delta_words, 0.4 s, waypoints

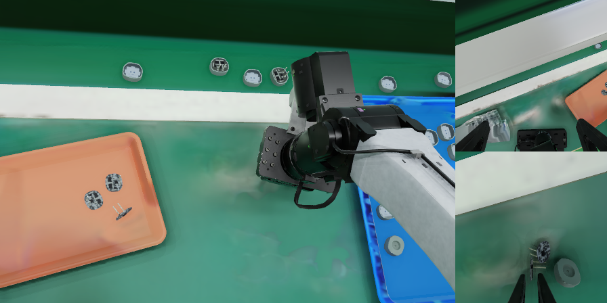R 253 668 241, 2 98 18, 99 1 -16, 15. L -293 403 272, 13 88 45, 97 -1 -26, 94. Camera 705, 24 90 35, 97 -26 0

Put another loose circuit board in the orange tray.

R right 1 down 9 tipnear 1 close 1 L right 0 open 1
